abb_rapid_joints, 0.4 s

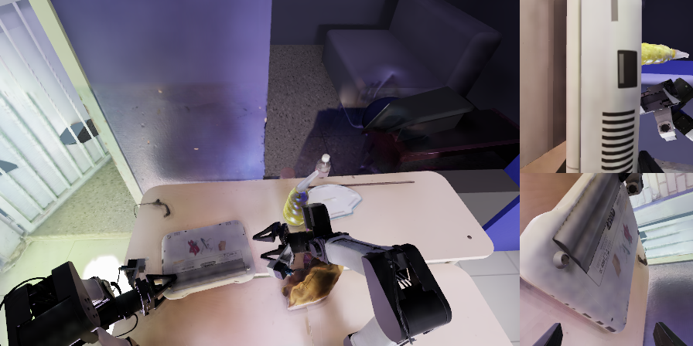R joints 14 91 40 2 -59 -114, 288 -40 74, 12 91 -39, 40 31 86, 70. L joints 36 92 24 -39 76 19, 212 213 27, 52 -83 -22, 9 -21 97, 45. Camera -92 -4 800, 68 -5 -73, -5 -100 2
T_ROB_R: MoveAbsJ [13.7,91.5,40.2,2.1,-58.6,-114.3], vmax, fine, tool0;
T_ROB_R: g_MoveTo 69.6;
T_ROB_L: MoveAbsJ [35.9,92.3,23.8,-38.6,76.4,19.5], vmax, fine, tool0;
T_ROB_L: g_MoveTo 44.6;

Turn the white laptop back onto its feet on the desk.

T_ROB_R: MoveAbsJ [11.8,97.6,42.9,8.0,-66.6,-108.3], vmax, fine, tool0;
T_ROB_R: g_MoveTo 69.8;
T_ROB_L: MoveAbsJ [34.7,88.7,29.2,-50.7,83.0,6.8], vmax, fine, tool0;
T_ROB_L: g_MoveTo 26.4;
